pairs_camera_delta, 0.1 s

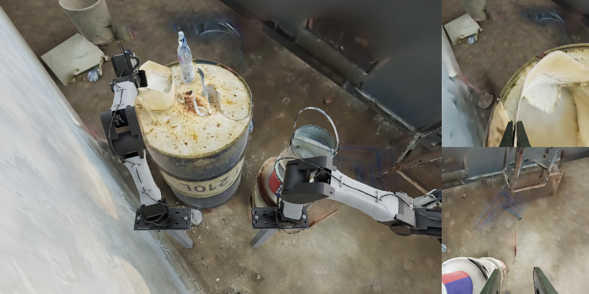R 572 184 777, 62 -6 78, 50 80 -33, 34. L -359 -297 1073, -13 -37 92, 99 -14 9, 6. Camera 1842, -1 -46 -89

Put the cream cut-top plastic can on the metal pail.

R: position x=+0 y=+0 z=+0 rotation rx=+0.0 ry=-0.1 rz=+0.1 grip=+1 | L: position x=+0 y=-14 z=-46 rotation rx=+4.1 ry=-0.6 rz=+0.8 grip=-6
